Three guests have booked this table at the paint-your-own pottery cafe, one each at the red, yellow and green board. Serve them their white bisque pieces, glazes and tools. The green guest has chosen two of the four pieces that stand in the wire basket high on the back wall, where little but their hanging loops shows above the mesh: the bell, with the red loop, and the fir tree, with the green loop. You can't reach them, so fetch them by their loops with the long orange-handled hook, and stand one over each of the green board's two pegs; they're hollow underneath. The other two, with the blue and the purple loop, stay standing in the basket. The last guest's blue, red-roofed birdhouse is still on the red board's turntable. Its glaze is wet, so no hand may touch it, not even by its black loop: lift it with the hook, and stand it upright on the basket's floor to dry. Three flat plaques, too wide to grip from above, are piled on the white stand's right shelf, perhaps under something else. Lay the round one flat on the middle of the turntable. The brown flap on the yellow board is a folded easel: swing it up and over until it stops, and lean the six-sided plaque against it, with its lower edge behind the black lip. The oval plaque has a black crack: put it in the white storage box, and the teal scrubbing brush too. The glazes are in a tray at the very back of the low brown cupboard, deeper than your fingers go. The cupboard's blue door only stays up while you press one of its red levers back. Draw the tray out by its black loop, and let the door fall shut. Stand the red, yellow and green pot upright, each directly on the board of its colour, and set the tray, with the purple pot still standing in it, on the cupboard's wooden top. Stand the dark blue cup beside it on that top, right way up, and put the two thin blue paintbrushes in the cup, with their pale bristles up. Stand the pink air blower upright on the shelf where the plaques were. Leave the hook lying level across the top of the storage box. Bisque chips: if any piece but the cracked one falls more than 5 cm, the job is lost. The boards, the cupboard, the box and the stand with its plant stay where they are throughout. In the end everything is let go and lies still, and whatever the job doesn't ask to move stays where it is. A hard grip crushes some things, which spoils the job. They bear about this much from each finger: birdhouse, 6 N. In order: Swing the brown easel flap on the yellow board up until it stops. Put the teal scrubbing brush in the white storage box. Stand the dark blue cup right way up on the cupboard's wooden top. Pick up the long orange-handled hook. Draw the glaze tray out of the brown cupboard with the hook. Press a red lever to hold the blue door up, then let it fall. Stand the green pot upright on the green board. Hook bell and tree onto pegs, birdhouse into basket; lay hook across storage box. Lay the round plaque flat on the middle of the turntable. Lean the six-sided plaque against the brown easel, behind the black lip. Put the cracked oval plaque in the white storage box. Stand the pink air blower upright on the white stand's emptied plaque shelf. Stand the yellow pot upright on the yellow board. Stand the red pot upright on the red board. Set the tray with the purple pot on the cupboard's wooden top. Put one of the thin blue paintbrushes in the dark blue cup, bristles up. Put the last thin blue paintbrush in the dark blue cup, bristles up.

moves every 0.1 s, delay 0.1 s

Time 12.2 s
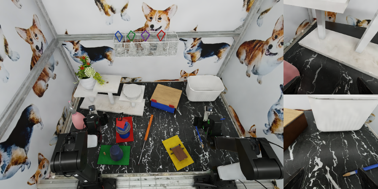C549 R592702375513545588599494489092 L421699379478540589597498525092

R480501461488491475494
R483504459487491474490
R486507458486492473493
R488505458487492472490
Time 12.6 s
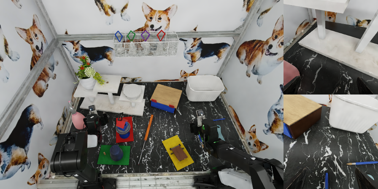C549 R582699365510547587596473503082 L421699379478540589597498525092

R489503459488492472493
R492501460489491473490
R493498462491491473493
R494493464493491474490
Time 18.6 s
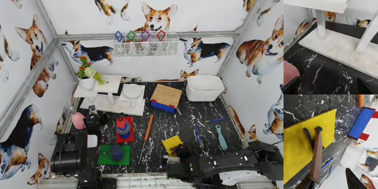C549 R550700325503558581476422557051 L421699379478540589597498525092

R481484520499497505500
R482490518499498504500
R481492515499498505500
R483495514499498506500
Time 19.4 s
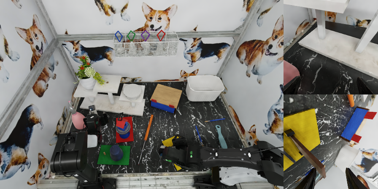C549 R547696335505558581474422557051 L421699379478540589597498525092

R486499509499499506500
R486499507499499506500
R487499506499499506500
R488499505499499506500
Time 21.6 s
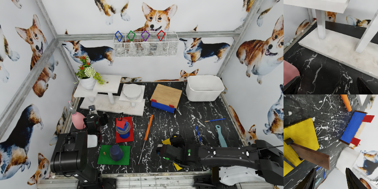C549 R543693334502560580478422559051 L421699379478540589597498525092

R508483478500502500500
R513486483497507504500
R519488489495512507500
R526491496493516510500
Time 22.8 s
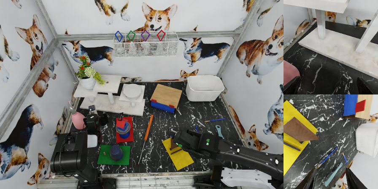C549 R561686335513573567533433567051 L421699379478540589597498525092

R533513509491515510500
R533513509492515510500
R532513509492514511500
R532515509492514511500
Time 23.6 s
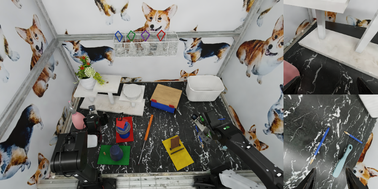C549 R590691344522586547578456544051 L421699379478540589597498525092

R529512513496513514500
R515507511498507510500
R516505513500507510500
R520506514500509512500
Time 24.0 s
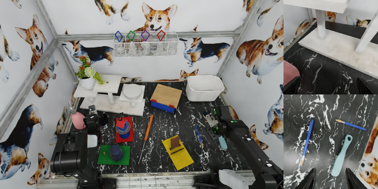C549 R599694346521590539589466531051 L421699379478540589597498525092

R519505511500508510500
R520508511500510510500
R519509512500510512500
R516507510500508510500
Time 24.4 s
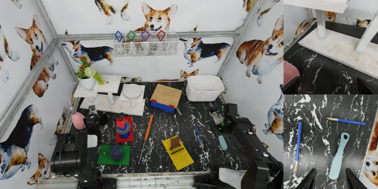C549 R609697348517593534596477516051 L421699379478540589597498525092

R516509510500509510500
R512509510500508510500
R512509509500509510500
R512510508500509509500
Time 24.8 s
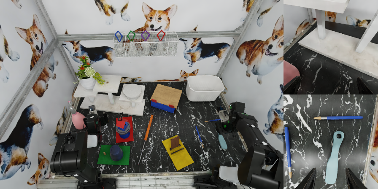C549 R615700350514594531599484506051 L421699379478540589597498525092

R507509507500508509500
R505509507500507508500
R502506505500504506500
R500506504501503505500
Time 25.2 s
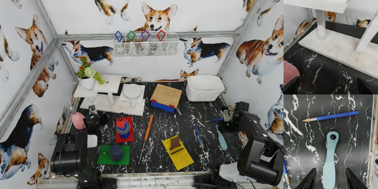C549 R619703351510595528599491496051 L421699379478540589597498525092

R500506504500503505500
R501508504500504506500
R500508503499503506500
R500507502499502505500
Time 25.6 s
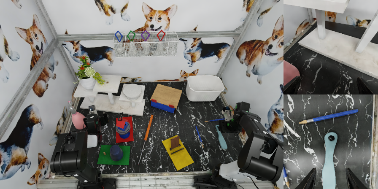C549 R620705352508596527599494491051 L421699379478540589597498525092

R499507501499502504500
R498505501499501503500
R497504500
R497503500
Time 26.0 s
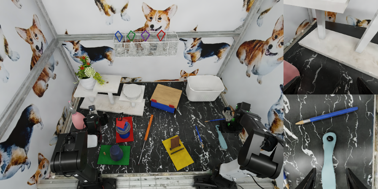C549 R621706352507596526599496489051 L421699379478540589597498525092

R497502501
R497502501
R497502501
R497502500
R497501500
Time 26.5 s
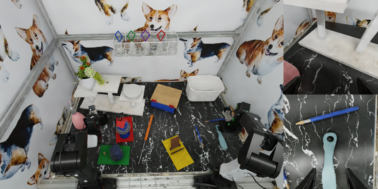C549 R620706352506596526599497489051 L421699379478540589597498525092

R498501500
hold
hold
hold
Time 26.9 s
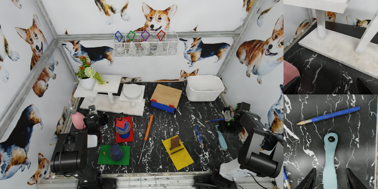C549 R620707353505596526599498489051 L421699379478540589597498525092

hold
R500506501501503500500
R501512502503506499500
R500520502502505500500
R497528498500504500500
R497528499
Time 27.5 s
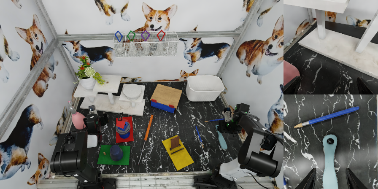C549 R620711353506596527599498485051 L421699379478540589597498525092

R498526501
R500520503
R501516504
R500513501499500499500
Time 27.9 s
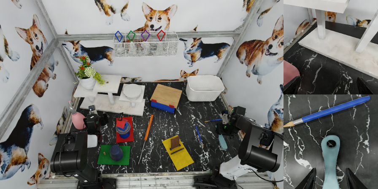C549 R620716354505596527599499484051 L421699379478540589597498525092

R498512498
R498510496
R498507496
R497507495
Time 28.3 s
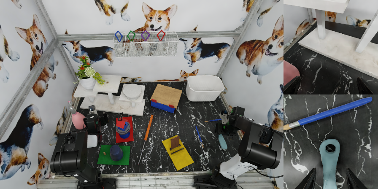C549 R620718355506596528599499483051 L421699379478540589597498525092

R497507495
R497507494
R497507494
R498505494497500500460
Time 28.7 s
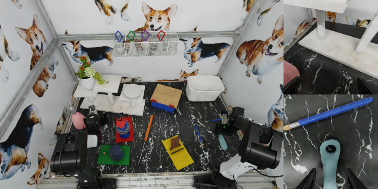C549 R620719355506596527599499484051 L421699379478540589597498525092

R499503497498500500460
R500501498499500500469
R500501499499500500476
R500501499499500500476
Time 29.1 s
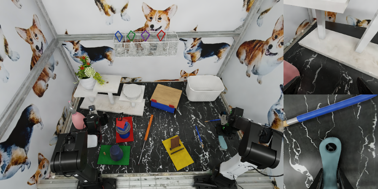C549 R620720354506596526599499484024 L421699379478540589597498525092

R500501499499500500476
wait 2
R499493497
R498484496498500501490
R499482498499500501490
R500480501501500500490
R502482504503500499490
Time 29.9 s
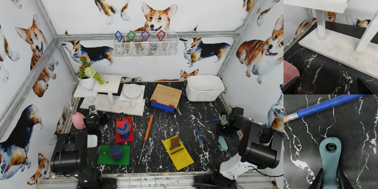C549 R619719352504597522599499484024 L421699379478540589597498525092

R503482507505500498490
R504483509505500498490
R504483509506500498490
R504484509506500498490
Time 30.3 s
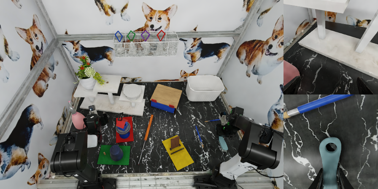C549 R619719351504598521599500484024 L421699379478540589597498525092

R504484509506500498490
R504486509505500498490
R503491506503500499490
R501497502
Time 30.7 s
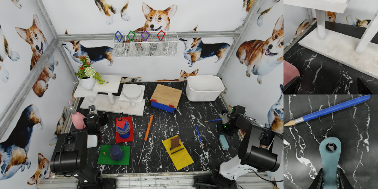C549 R620715353506597525599498484024 L421699379478540589597498525092

hold
hold
hold
hold
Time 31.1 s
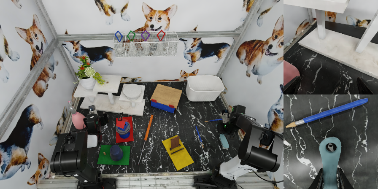C549 R620714354506597525599498484024 L421699379478540589597498525092

R498497504501504502490 L503508488493500499500
R497494509501508504490 L506517476487500498500
R498485520504512504490 L508514463484500497500
R498478531506514504490 L511509456483500497500
R498479532506514504490 L510507457484499497500
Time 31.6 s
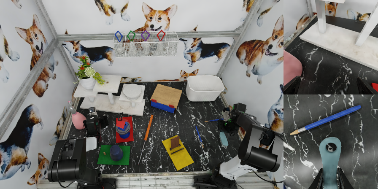C549 R620709359507595529597501475024 L422699372479547585597499524092

R498480532505515504490 L510508459484499497500
R499483530504515505490 L509514458483499497500
R499482532504516504490 L509514457483499497500
R500490522503512503490 L506514467486499498500
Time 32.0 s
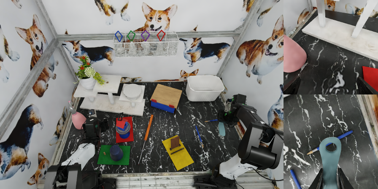C549 R620701369508593536593506465024 L425696364481553582597499524092

R500490523503513503490 L505512468487499498500
R501489525503513503490 L506510468487499498500
R502482535505515502490 L508503465488499498500
R502487527504512501490 L506501473491499499500
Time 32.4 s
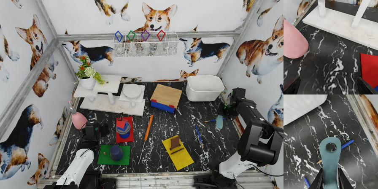C549 R619694377509591541588511455024 L428696355482560578597499523092

R502489526504513501490 L505501472490498499500
R502490527504514502490 L506500470489497499500
R502485536506515502490 L508496466489497499500
R502489529505512501490 L504495474492497499500
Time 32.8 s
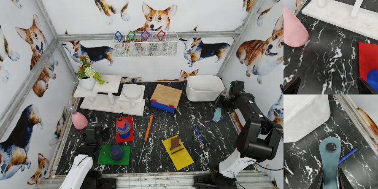C549 R619687386512588546583516446024 L431696347484566573597499522092

R503490529505513501490 L505495470490496499500
R503490531505514501490 L508495466489496498500
R503487539506516501490 L514492461488497498500
R502492530504513500490 L506494468491495498500
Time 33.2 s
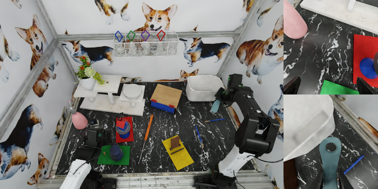C549 R619681396516585551576522439024 L435693340486571569598499521092

R503493530505514500490 L508495468490495498500
R504494532505515501490 L513495466489496498500
R504491540506516501490 L521491464489499498500
R502491544508518500490 L523491465490500498500
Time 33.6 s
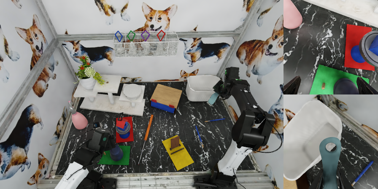C549 R618675406521581554568528432024 L443690332492576565598496518092

R502492544508519500490 L520496466490499499500
R502496540507518500490 L517500469490499500500
R504499542508520500490 L511506473491498501500
R505503542509521499490 L507511476493498503500
